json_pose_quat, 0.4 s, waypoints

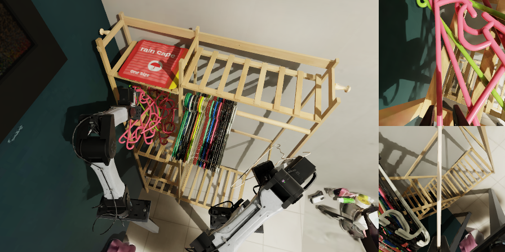R 137 -277 205, 53 3 -85, -73 -49 -47, 4. L 456 293 53, 56 18 -81, 9 -98 -16, 23. Camera -121 -35 921, 51 3 -86, 8 -100 1
{"right": {"position": [0.137, -0.277, 0.205], "rotation": [0.151, -0.832, 0.482, -0.228], "gripper": 0.004}, "left": {"position": [0.456, 0.293, 0.053], "rotation": [0.090, -0.951, -0.019, -0.296], "gripper": 0.023}}

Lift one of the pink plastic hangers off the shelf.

{"right": {"position": [0.146, -0.323, 0.229], "rotation": [0.063, -0.881, 0.325, -0.338], "gripper": 0.000}, "left": {"position": [0.457, 0.301, 0.050], "rotation": [0.105, -0.947, -0.023, -0.304]}}
